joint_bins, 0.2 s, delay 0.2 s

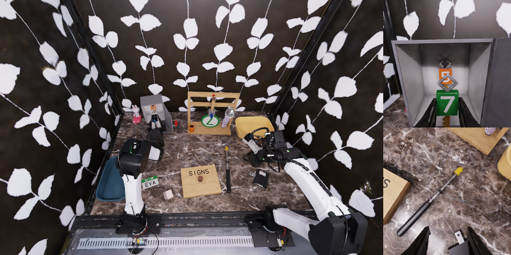R joints 6 63 54 -49 -16 -24, 269 -227 171, 46 33 -82, 57 -82 0, 47. L joints -10 117 51 78 -23 5, 525 272 190, 96 22 16, 23 -97 -2, 28. Camera -131 74 873, 64 -2 -77, -1 -100 1

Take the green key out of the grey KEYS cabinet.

128 128 128 128 128 128 129 114 80 108 43 110 112 47
